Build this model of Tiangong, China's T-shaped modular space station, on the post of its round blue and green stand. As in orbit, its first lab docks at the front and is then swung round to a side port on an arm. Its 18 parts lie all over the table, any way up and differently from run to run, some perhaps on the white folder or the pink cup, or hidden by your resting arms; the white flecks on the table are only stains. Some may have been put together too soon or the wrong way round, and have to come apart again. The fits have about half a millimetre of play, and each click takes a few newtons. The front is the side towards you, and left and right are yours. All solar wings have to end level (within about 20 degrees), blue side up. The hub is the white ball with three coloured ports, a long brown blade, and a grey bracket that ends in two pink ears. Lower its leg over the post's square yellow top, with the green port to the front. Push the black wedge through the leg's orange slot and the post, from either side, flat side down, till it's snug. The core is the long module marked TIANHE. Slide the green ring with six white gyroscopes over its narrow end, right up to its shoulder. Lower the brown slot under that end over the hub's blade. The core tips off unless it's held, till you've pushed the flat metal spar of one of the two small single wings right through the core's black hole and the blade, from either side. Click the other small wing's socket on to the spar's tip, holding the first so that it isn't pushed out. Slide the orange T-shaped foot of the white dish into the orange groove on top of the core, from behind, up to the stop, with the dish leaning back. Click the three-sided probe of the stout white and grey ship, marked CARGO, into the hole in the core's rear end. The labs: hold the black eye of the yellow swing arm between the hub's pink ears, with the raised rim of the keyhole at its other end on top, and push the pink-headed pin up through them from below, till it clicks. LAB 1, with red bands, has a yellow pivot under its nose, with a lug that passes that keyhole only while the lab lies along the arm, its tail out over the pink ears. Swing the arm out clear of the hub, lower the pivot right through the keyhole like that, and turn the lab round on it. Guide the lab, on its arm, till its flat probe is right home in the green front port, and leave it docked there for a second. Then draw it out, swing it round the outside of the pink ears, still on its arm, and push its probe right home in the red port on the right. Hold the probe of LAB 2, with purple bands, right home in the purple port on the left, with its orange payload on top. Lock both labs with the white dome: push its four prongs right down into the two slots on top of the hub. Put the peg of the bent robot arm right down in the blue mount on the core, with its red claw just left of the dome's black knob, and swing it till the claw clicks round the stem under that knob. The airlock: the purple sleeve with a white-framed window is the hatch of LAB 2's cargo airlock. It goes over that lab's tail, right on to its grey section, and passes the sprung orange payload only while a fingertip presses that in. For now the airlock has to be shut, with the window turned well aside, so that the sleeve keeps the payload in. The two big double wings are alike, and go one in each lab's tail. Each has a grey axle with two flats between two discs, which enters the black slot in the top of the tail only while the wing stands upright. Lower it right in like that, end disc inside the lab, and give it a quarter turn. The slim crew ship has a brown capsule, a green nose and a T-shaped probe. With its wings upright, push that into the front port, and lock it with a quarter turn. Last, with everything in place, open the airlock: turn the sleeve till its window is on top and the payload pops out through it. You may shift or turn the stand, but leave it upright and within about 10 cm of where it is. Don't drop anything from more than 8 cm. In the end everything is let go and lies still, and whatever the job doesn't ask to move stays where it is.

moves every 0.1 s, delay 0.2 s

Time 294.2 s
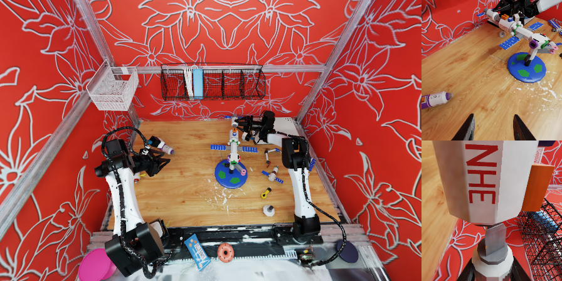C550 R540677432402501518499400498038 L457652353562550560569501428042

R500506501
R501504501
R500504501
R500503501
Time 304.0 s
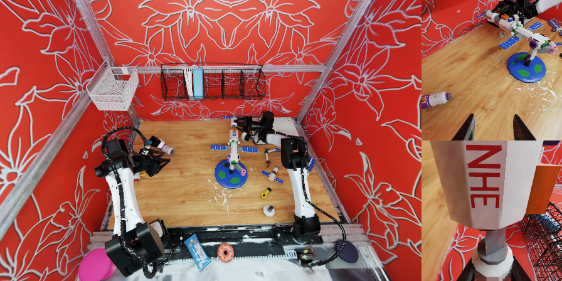C550 R538679432401500517500400501038 L457652353562550560569501428042

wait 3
R500498500
R501498499
R501498499
R501498499
R500498499500499500490
R500498498
R500498497500498500490
R500498497
R500498497
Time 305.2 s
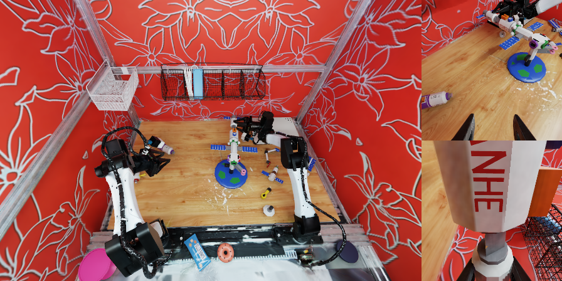C550 R538679432401500516500400501038 L457652353562550560569501428042

R499498497500498500490
R499498497
R500497498
R500498499
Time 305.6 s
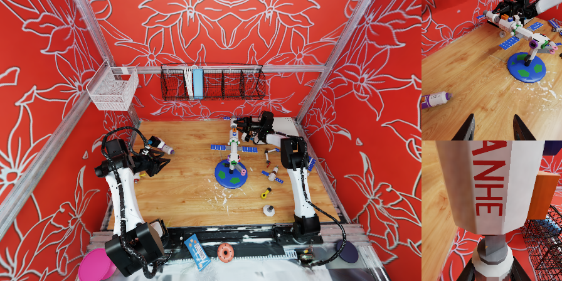C550 R538679431401500514500400501038 L457652353562550560569501428042

R500498499
R500498500
R500498500
R500498500
R500498500
R500498500
R500498500
R500498500
R500498500
R500498500
R500498500
R500497500
R500498500
R500498500
R500497500
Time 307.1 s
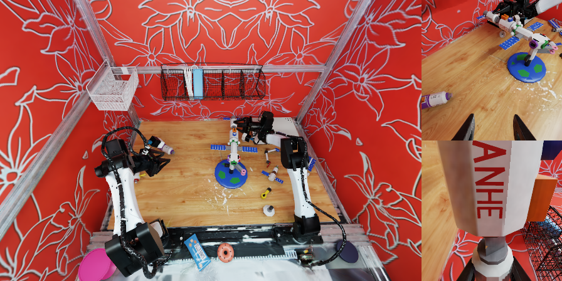C550 R538679431401500513500400501038 L457652353562550560569501428042

R500497500
R500498500
R500498500
R500498500
R500498500
R500498500
R500498500
R500498497500502500490
R500499495
R500498492
R499496491502503500490
R498496492502502500490
R498496491
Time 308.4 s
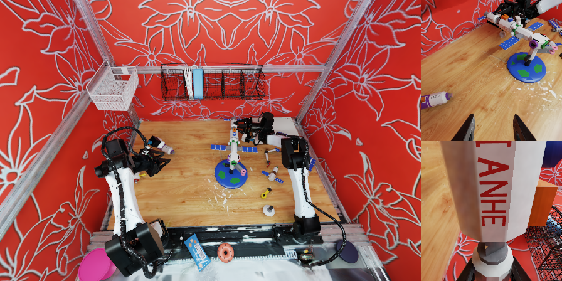C550 R538680429401501515499400503038 L457652353562550560569501428042

R498497492503502500490
R499497493503502500490
R499497494
R498497496
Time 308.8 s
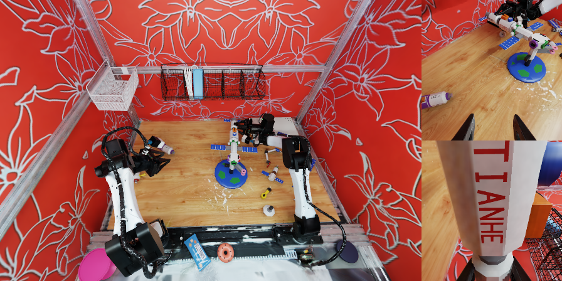C550 R538680427401501517499400503038 L457652353562550560569501428042

R498498497
R498498497
R498498497
R498498498
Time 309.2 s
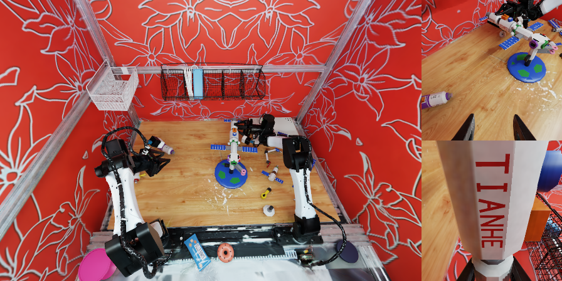C550 R538679426402501517499400503038 L457652353562550560569501428042

R499498499
R499498499
hold
hold
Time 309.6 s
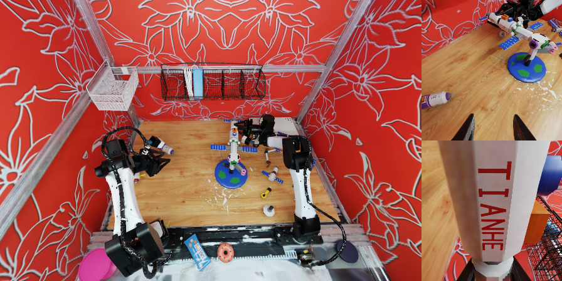C550 R538679426402501518499400501038 L457652353562550560569501428042

hold
R499499497500498500490
R498499495500496500490
R498499494500497500490
R498499494
R498499493
R499500493
R499500494
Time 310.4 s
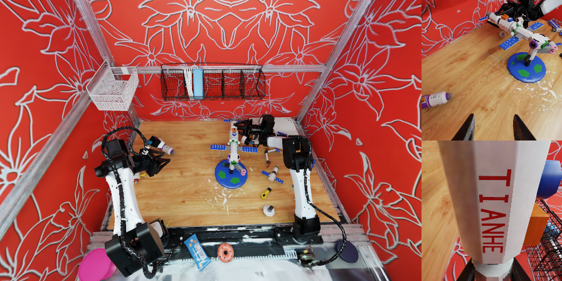C550 R538679425402501517499400501038 L457652353562550560569501428042

R499500495
R499499496
R499499497
R500500497
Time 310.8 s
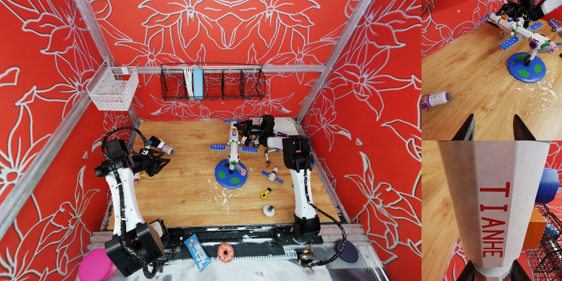C550 R538679425401501517499400501038 L457652353562550560569501428042

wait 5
R500500497
R500500497
R500500496
R500501495
R500501496
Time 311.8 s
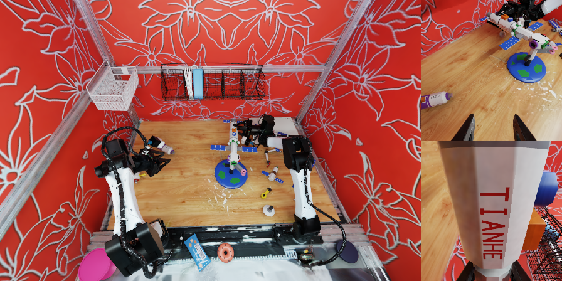C550 R537679424401501516499400500038 L457652353562550560569501428042

R499501496
R498501496
R498501496
R498501496
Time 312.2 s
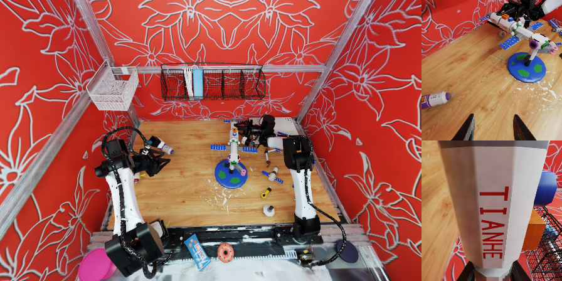C550 R538679424401501517499400500038 L457652353562550560569501428042

R498501496
R498501496
R498501496
R501500500500500500490
R503498503500501500490
R503498503500501500514
R502498503500501500512
R502498503500501500511
R503498506500503500500
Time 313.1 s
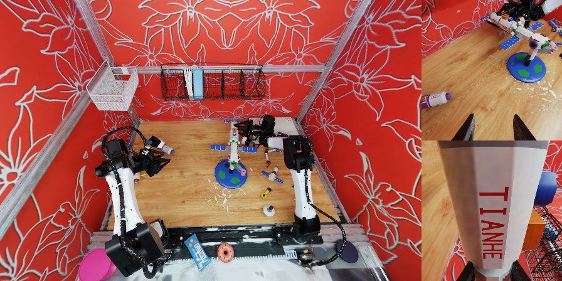C550 R538679423401501516499400500043 L457652353562550560569501428042

R503499508500505500500
R503499509500505500500
R503499509500505500500
R503499508500505500500
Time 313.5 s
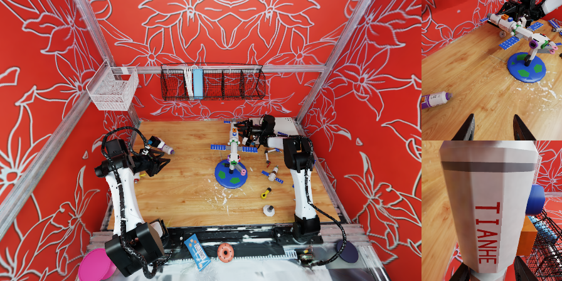C550 R538678422401501513499400500049 L457652353562550560569501428042

R511499505500504500500
R518499502
R528500499
R537500498498502500500
R543501504494504499500
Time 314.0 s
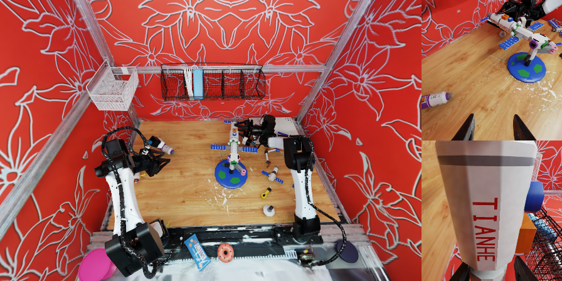C550 R539678423401501516499400501049 L457652353562550560569501428042

R543501507490506499500
R537506510483508498508
R532511512478509498508
R529516514475511498505
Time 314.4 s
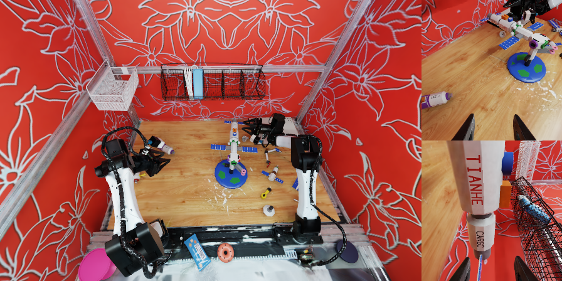C550 R552676426403502523499400504050 L457652353562550560569501428042

R528517516474513497500
R527519515473514496500
R526520513473514496500
R523522510473514495500
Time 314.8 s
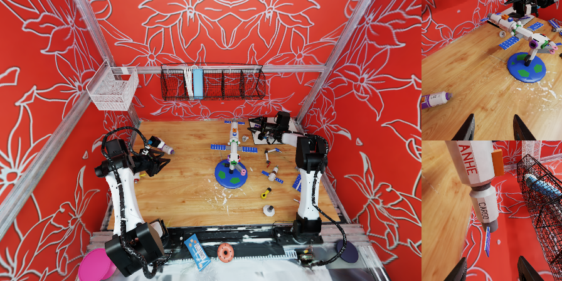C550 R560678430406510532498403524056 L457652353562550560569501428042

R521524506473514494500
R517526502472514493500
R513526499473513493500
R511526495473513492500
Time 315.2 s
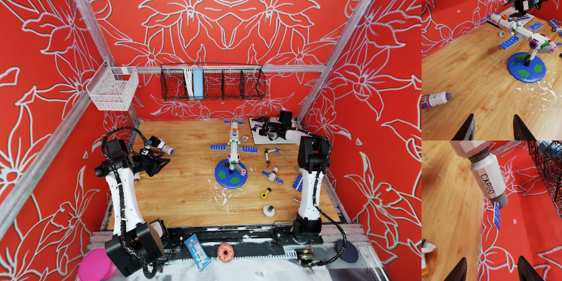C550 R566682434412524541497411545056 L457652353562550560569501428042

R509527493473513492500
R507527489472513492500
R503527485472513491500
R497526482473511491500
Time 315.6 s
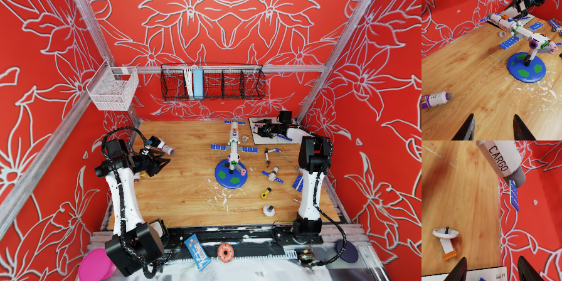C550 R570689433421542545497423564056 L457652353562550560569501428042

R493524481476509492500
R493520483480508494500
R494517487484506496500
R495515491487505497500
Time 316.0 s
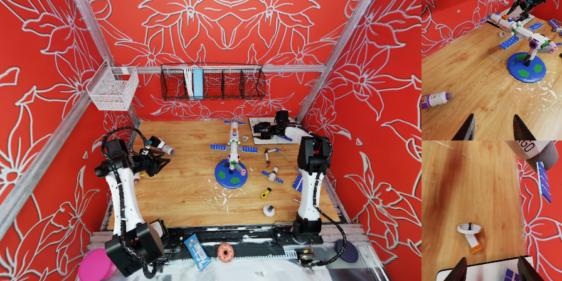C550 R570695430431558542497439579056 L457652353562550560569501428042

R494513493490504498500
R493512494491503499500
R492512495492502499500
R492513495492502500500
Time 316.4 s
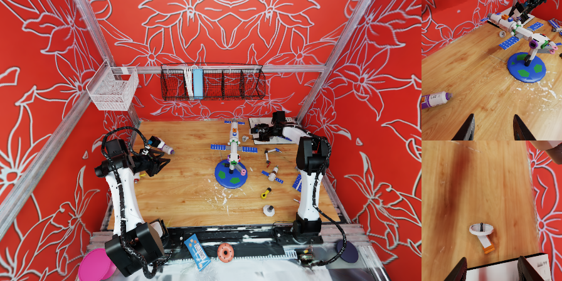C550 R569698427436565540498446584056 L457652353562550560569501428042

R493512496493502500500
R494512496493501500500
R496511496494501501500
R497510496495500501500
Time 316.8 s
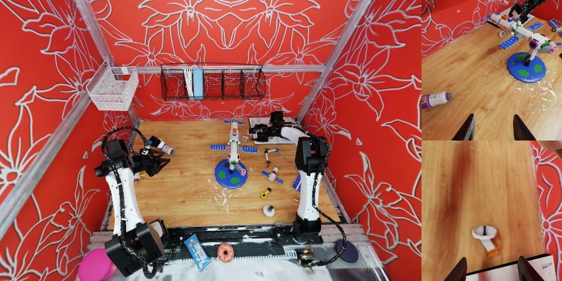C550 R567699427438568539499449586056 L457652353562550560569501428042

R497510496495500501500
R497510496495500501500
R497510496495500502500
R497510497495500501500
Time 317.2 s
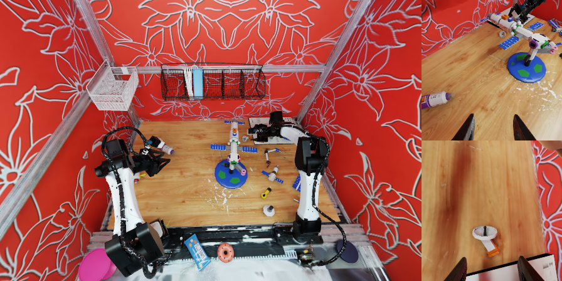C550 R567699427438568539499449586056 L457652353562550560569501428042

R497509498496499501500
R497509498497499501500
R498511498497499501500
R499511497497499501500
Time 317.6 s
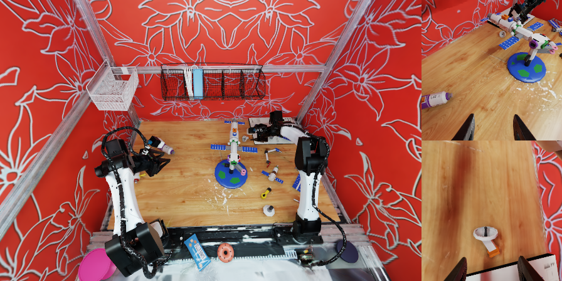C550 R567699427438569538500451587056 L457652353562550560569501428042

R499507497
R499502499
R499498500
R499498500
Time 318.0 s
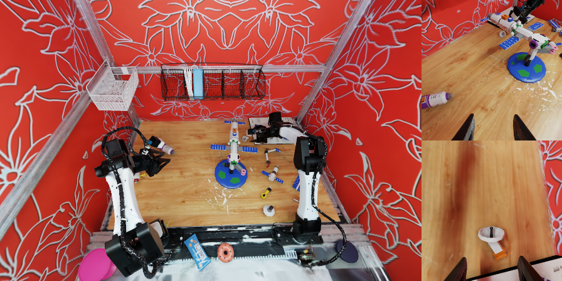C550 R566702426438570536499454589056 L457652353562550560569501428042

R499498500
hold
hold
hold
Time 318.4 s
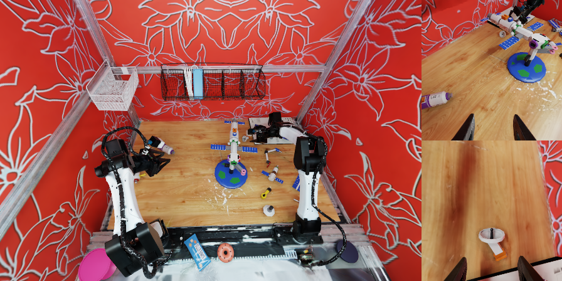C550 R566702426437569536499454589056 L457652353562550560569501428042

R494506505
R490512508
R488514509
R487514510
R490510511
R493506513503502499500
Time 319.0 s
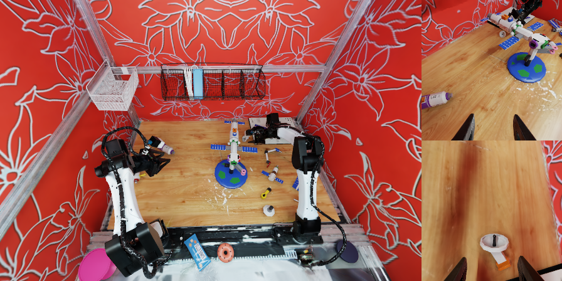C550 R563705426437570534498455589056 L457652353562550560569501428042

R496503511503503499500
R497504510502503499500
R497506510502503499500
R497508510501503498500
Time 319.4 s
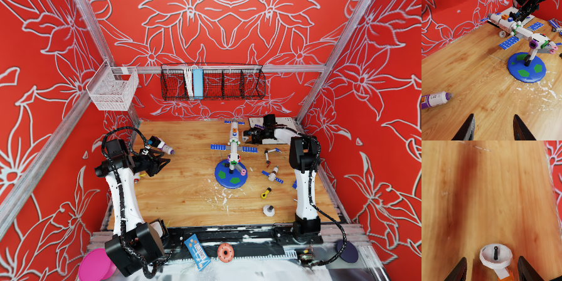C550 R560708428436569534498454589056 L457652353562550560569501428042

R496509510501502498500
R497506510502502498500
R499504509502503498500
R502502508502503498500
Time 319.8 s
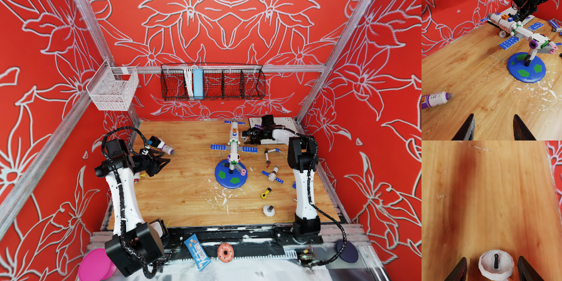C550 R558710429435568534498454589056 L457652353562550560569501428042

R503502507502503498500
R503502506502503497500
R503502506501503497500
R503503505501502498500
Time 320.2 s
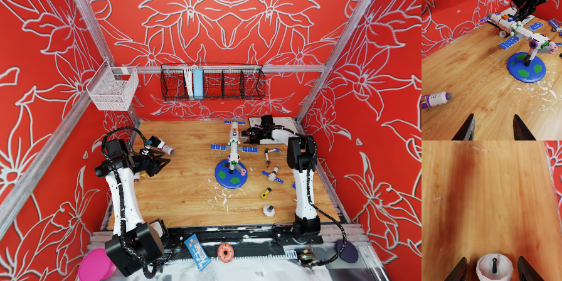C550 R558710429435568535499454589056 L457652353562550560569501428042

R502502503
R501501502
hold
hold
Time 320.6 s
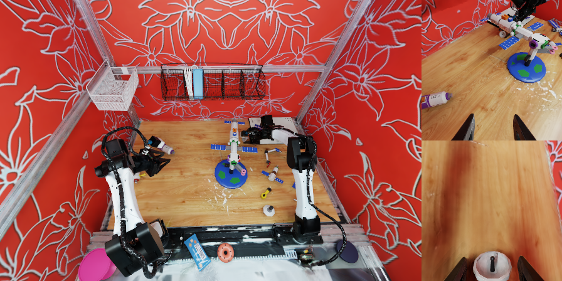C550 R558711430437569536500453588056 L457652353562550560569501428042

hold
hold
R499499500500500500460
R500499500500500500460
R500499500500500500462
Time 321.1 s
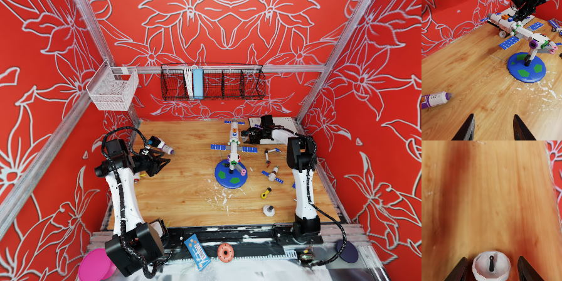C550 R558711431438569537500453588048 L457652353562550560569501428042

R499499500500500500462
R500499500500500500462
hold
hold
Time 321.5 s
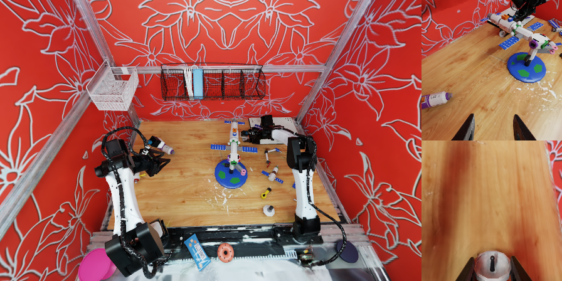C550 R558711431438569537500453588039 L457652353562550560569501428042

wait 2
R504496498
R509493497
R513488494
R517483491
R519478489
R522473487
R522469489
R520467490
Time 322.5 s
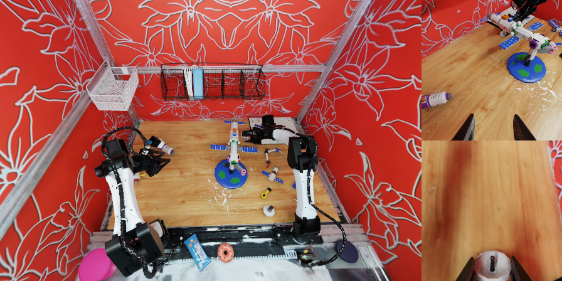C550 R561710430438570536500454589039 L457652353562550560569501428042

R517467491
R514466492502499503490
R509463494503501505490
R504459494503502507490
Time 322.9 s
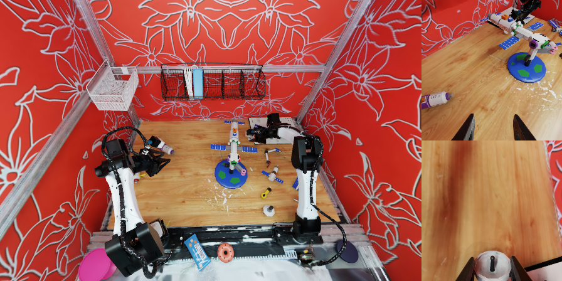C550 R567707429440571536500455589039 L457652353562550560569501428042

R501459494503503509490
R500464493501504511490
R500469493500505512490
R500470495500506512490
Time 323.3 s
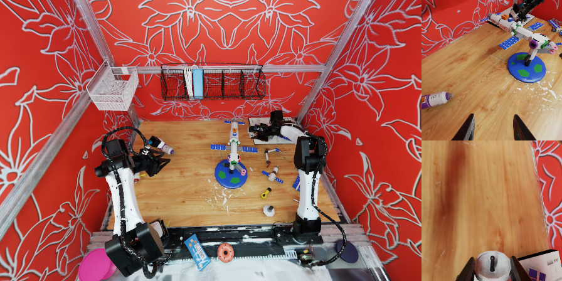C550 R568700429438568539504454589039 L457652353562550560569501428042

R498465496501507514490
R497458498502508516490
R495450499502509520490
R493444499501510524490
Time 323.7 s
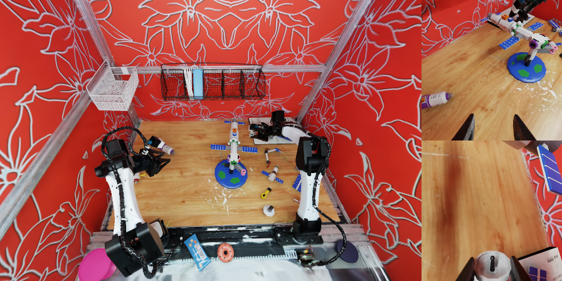C550 R567696428435564541515458589039 L457652353562550560569501428042

R490442498500509527490
R487441497499508528490
R486441497499507529490
R485442496498506529490
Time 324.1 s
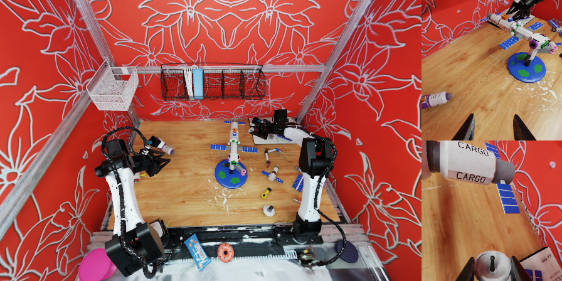C550 R565686428429553547532465588039 L457652353562550560569501428042

R486443495497504530490
R484444494497501530490
R481445491497499529490
R479447489496497529490
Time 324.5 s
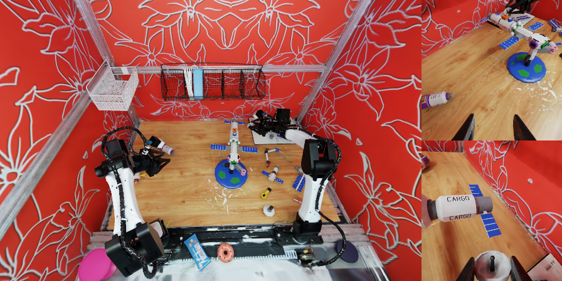C550 R562676429422537551548482586039 L457652353562550560569501428042

R478449487496495528490
R478450487496493528490
R479454486495491527490
R479460486494490526490
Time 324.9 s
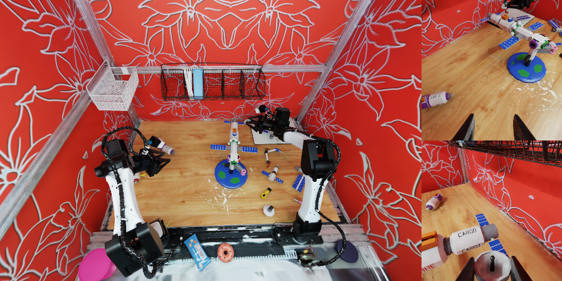C550 R556668428415520549551504586039 L457652353562550560569501428042

R479472487492488524490
R478485488489487522490
R478497489486486520490
R479499490487486518490
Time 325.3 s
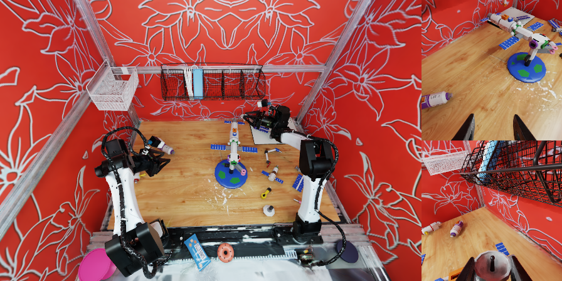C550 R550657426409501541541522589039 L457652353562550560569501428042

R486493492493489513490
R489489493496491511490
R492488494498492509490
R492491495499493507490
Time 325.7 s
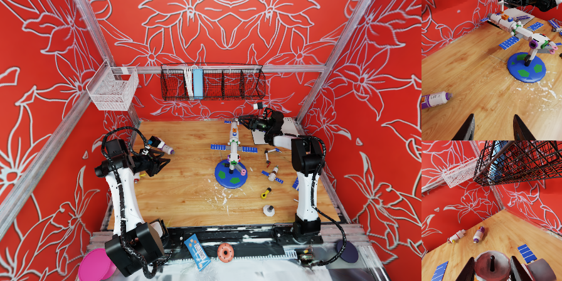C550 R543661424405492530524543587039 L457652353562550560569501428042

R493496495499494505490
R494499495499495504490
R494500495500496504490
R495500495500497503490
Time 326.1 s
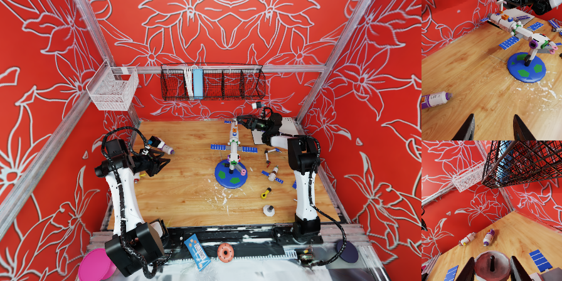C550 R540660423404487524515548586039 L457652353562550560569501428042

R494502495500497503490
R496500496
R499499497
R500498498
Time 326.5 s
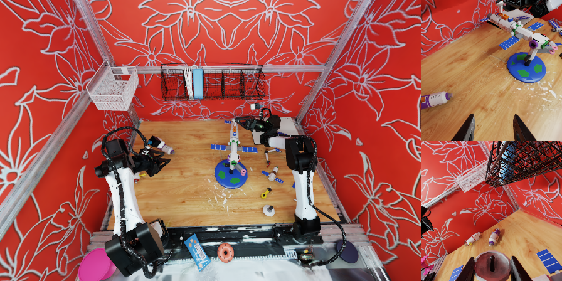C550 R538661422403485521510551585039 L457652353562550560569501428042

R501497499503501501490
R501497499503501500490
R501498500503501500490
hold
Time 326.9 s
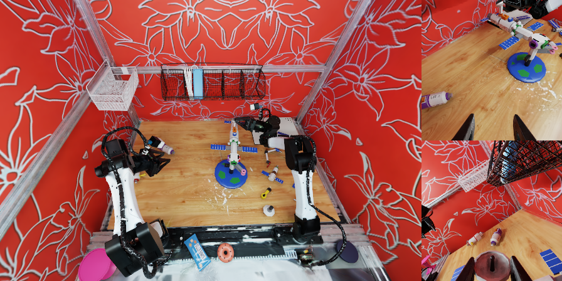C550 R538661421403485520509552585039 L457652353562550560569501428042

hold
hold
hold
hold
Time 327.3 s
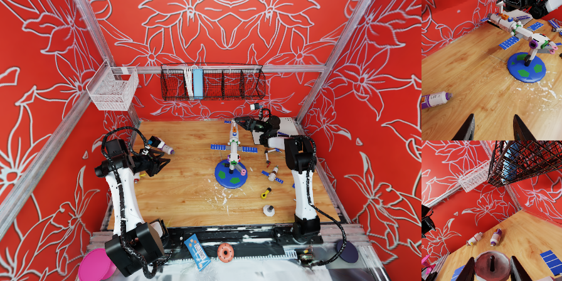C550 R538661421403484519509551586039 L457652353562550560569501428042

hold
R502501500
R502501499500501501490
R502501499
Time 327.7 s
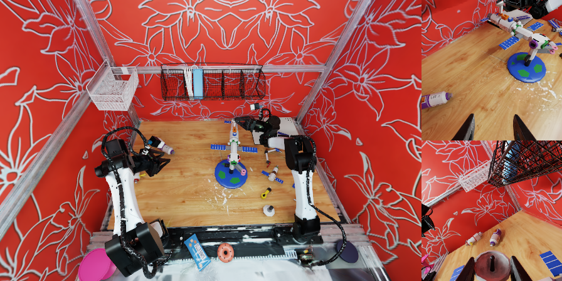C550 R538661421403484519509550586039 L457652353562550560569501428042

R502502500
R502503500
R501504499497500501490
R501504499497500501490
